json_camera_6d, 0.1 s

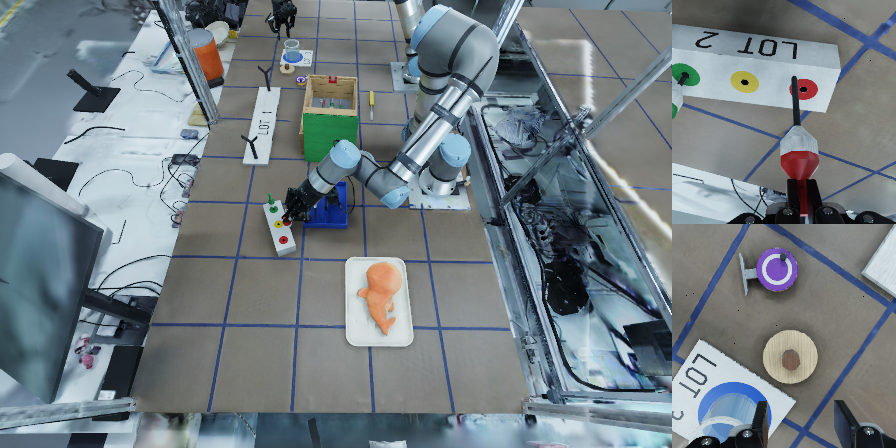R -263 -938 1452, -4 49 87, -83 47 -30, 46. L -161 -20 947, -63 56 54, 45 83 -34, 8. Camera 1014, 3 -48 -87
{"right": {"position": [-0.263, -0.938, 1.452], "rotation": [0.552, 0.739, -0.387, -0.833, 0.468, -0.295], "gripper": 0.046}, "left": {"position": [-0.161, -0.020, 0.947], "rotation": [0.637, -0.029, 0.770, 0.447, 0.828, -0.338], "gripper": 0.008}}

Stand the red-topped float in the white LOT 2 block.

{"right": {"position": [-0.263, -0.938, 1.452], "rotation": [0.552, 0.739, -0.387, -0.833, 0.468, -0.296], "gripper": 0.046}, "left": {"position": [-0.167, -0.013, 0.948], "rotation": [0.625, 0.040, 0.780, 0.416, 0.828, -0.376], "gripper": 0.000}}
